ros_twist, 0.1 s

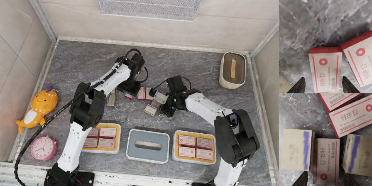R 361 -68 23, 16 37 -92, 92 -40 0, 56. L 423 103 22, 1 1 -100, -33 -95 -2, 57. Camera -25 29 917, 45 2 -89, 9 -100 2

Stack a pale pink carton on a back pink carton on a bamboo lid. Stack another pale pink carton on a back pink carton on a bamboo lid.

right_twist: {linear: {x: -0.001, y: -0.005, z: -0.001}, angular: {x: 0.00, y: 0.00, z: 0.00}}
right_gripper: {position: 0.053}
left_twist: {linear: {x: 0.002, y: 0.001, z: 0.004}, angular: {x: 0.00, y: 0.00, z: 0.00}}
left_gripper: {position: 0.053}
